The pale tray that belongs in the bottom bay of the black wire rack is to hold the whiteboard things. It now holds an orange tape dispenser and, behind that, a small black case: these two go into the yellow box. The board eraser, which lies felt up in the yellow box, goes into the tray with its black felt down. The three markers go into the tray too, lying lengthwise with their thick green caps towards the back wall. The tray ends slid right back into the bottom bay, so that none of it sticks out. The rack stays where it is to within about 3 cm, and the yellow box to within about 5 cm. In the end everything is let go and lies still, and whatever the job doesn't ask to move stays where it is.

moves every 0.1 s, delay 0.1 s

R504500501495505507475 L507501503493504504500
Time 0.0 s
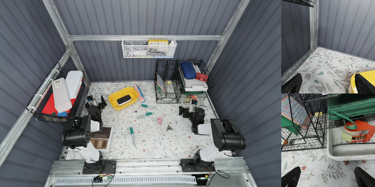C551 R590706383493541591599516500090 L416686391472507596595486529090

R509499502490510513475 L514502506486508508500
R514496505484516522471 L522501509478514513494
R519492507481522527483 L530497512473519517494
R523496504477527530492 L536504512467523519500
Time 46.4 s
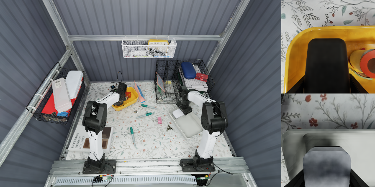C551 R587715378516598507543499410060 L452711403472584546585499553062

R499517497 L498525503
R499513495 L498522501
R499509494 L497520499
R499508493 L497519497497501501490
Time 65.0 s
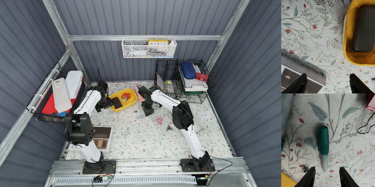C551 R511715372487599493531497405040 L436695372492599515585500552073

R493522505503501502500
R494519504502501502500
R496514503
R498511501
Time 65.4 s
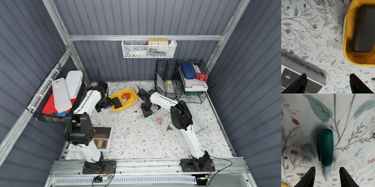C551 R509721373485599495530499404040 L436695372492599515585500552073

R499508500
R500506499
R501506499
R501506498
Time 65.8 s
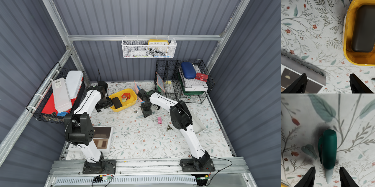C551 R509722374485599496529500404040 L436695372492599515585500552073

R501505499500500500460
R500503499500500500460
R500501500501500500484
R500500500501500500487
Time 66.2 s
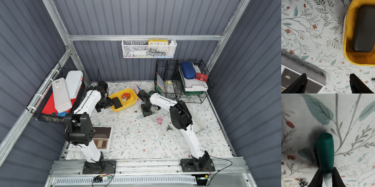C551 R509723373485599495529500404014 L436695372492599515585500552073

R500500500501500500487
R500500500500500500487
hold
hold
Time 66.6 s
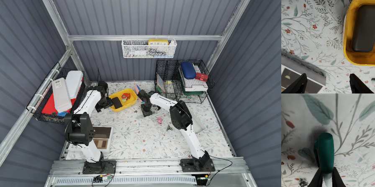C551 R509723373485599495529500404014 L436695372492599515585500552073

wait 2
R500482500
R501464500
R506443499501497500490
R512427498501494500490
R533435491502483498490
R551444485504473497490
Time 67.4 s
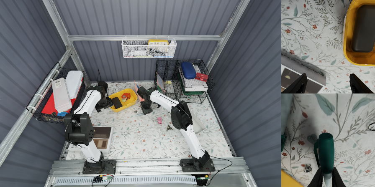C551 R509713373485599495532500405014 L436695372492599515585500552073

R568460481505463496490
R578474484506457495490
R579484488507452495490
R576488491508449496490
